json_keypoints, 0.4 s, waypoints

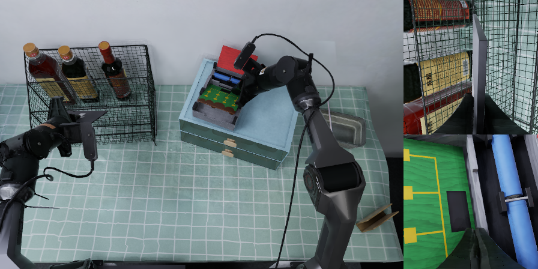R 490 -108 200, 29 47 -83, 86 -51 2, 0. L 365 316 248, 69 -3 -73, -73 -1 -69, 3. Camera -1 1 937, 43 -1 -90, 0 -100 1
{"right": {"points": [454.6, -163.9, 300.1, 481.0, -102.7, 199.8, 498.2, -112.9, 200.1]}, "left": {"points": [282.8, 320.5, 335.0, 356.9, 316.3, 240.1, 373.4, 316.6, 255.6]}}

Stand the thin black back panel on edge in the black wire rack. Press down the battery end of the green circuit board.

{"right": {"points": [458.4, -170.5, 299.1, 486.9, -110.6, 198.6, 503.8, -121.2, 199.1]}, "left": {"points": [281.6, 366.0, 337.2, 340.6, 368.8, 232.2, 357.1, 370.0, 243.5]}}
